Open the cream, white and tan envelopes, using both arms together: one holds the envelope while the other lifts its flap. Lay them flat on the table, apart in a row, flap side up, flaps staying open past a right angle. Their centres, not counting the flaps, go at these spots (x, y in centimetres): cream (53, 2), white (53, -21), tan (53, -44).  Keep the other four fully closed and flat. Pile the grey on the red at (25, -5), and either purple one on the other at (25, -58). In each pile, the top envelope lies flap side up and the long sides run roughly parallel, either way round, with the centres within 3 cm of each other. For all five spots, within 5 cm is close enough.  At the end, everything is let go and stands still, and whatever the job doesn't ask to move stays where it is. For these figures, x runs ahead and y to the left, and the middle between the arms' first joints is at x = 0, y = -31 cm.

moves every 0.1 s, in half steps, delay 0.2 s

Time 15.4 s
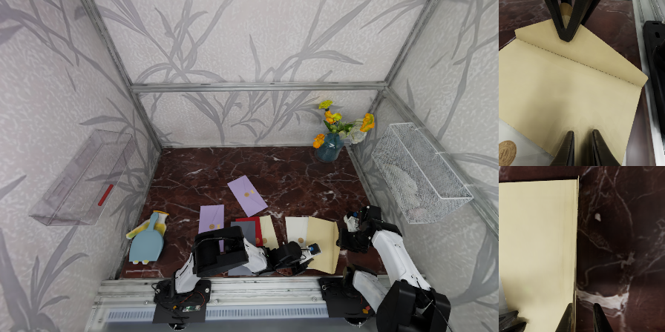C551 R587708326474596511593528474017 L562716314583552519519505402018

R495500509507500505494 L450590485490500537500
R497500507505500504495 L450590485490500537500
R498500506 L450590485490500537500
R499500504 L450590485490500537500
L448590485490500537500
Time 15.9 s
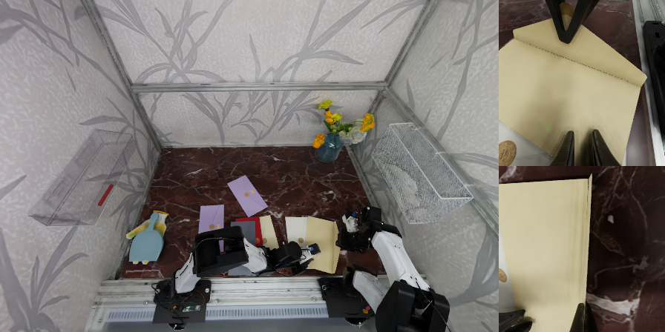C551 R586708326470594513591532476002 L562716314583552519519505402018

L450590485490500537500
R499502502504496501504 L450590485490500537500
L450590485490500537500
L450590485490500537500
L450590485490500537500
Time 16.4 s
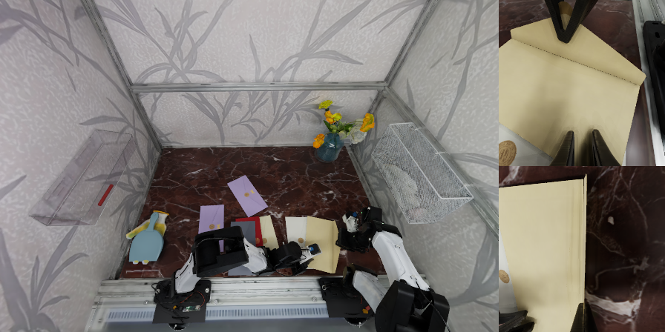C551 R586708327469594514591533475001 L562716314583552519519505402018

L450590485490500537500
L450590485490500537500
L450590485490500537500
L450590485490500537500
L450590485490500537500
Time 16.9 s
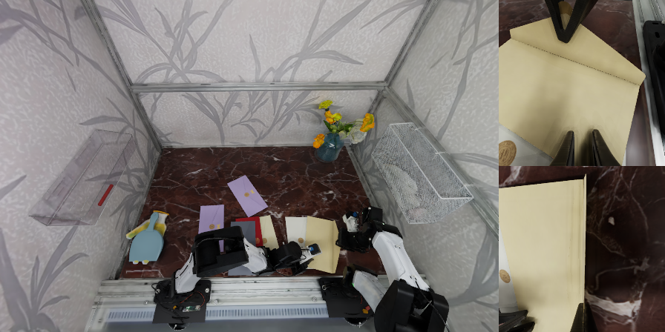C551 R586708327469594514591534476001 L562716314583552519519505402018

L450588485490500537500
L450590485490500537500
L450590485488500536500
L464562488493500525500
L479536494496500516500
L484524496498500512500
L496500499499500502500
L510474502501500492500
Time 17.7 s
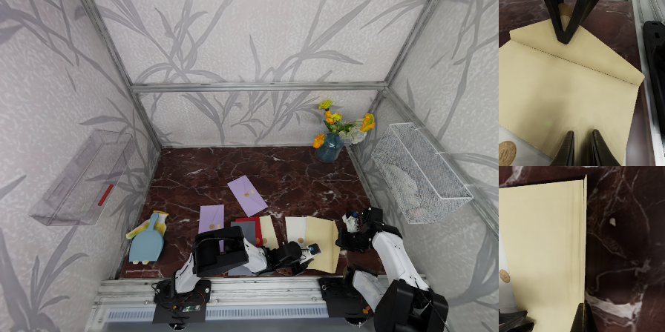C551 R586708327468594515591535477001 L562716314583552519519505402018

L518462505502500488500
R497478518497504501500 L510440508499496491500
R493458540496506505500 L503418514498492495500
R488446566498506512500 L487418534488480498500
R486444582500510517500 L478424552481468499500
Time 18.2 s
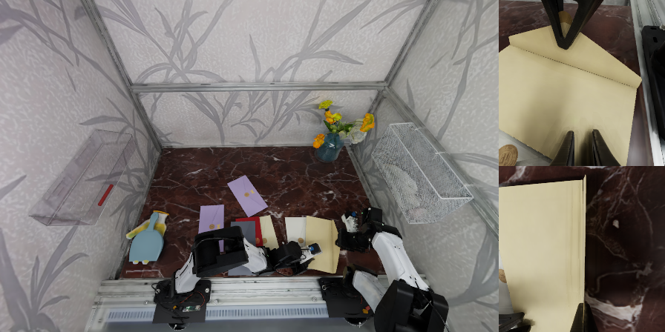C551 R585708327468594515592534481002 L562714314584552519519505402018

R477458588500510523500 L468448567473456503507
R471468592502508529500 L457470578469450508507
R469476599506508530500 L453476578469448509509
R467482603507508533500 L452474576469448508506
R466482607509506533500 L454468575470448506508
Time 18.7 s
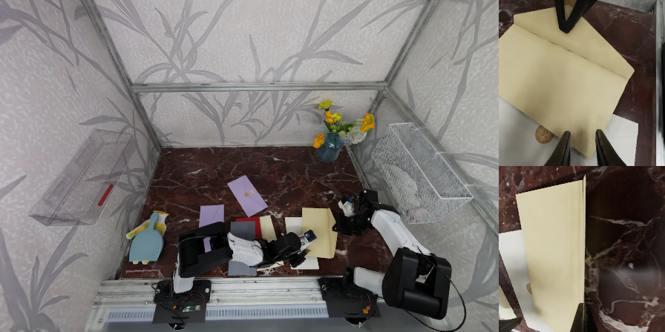C551 R584703341461591511590540482002 L556709322576559526536494407026

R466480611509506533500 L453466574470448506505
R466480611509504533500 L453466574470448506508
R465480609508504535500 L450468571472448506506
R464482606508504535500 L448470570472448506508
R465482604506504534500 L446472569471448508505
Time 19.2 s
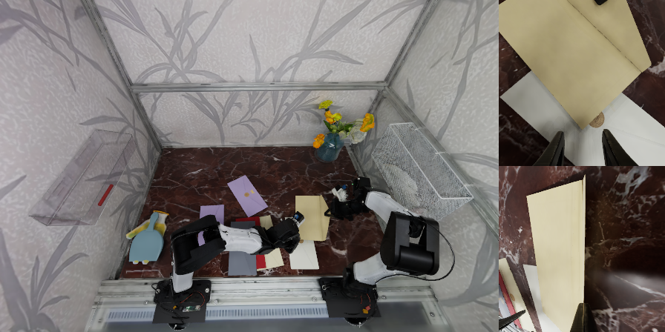C551 R580703359448584512583554485002 L546710335561571534563483424038

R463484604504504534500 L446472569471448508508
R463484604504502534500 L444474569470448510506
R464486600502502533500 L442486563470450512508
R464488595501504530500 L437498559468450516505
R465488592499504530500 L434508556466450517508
